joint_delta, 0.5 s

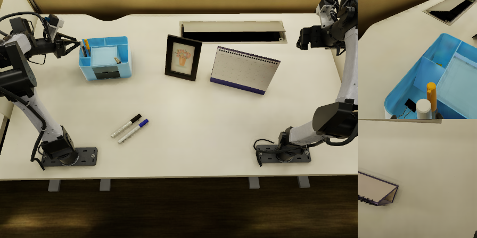R joints -12 78 99 -85 -5 -12, 277 -444 299, 46 -1 -89, 2 -100 2, 92. L joints 20 109 73 -28 66 50, 433 400 136, 49 -79 -38, -79 -58 20, 30. Camera -303 12 972, 42 -2 -91, -2 -100 1

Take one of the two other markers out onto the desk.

L479488433605498401501
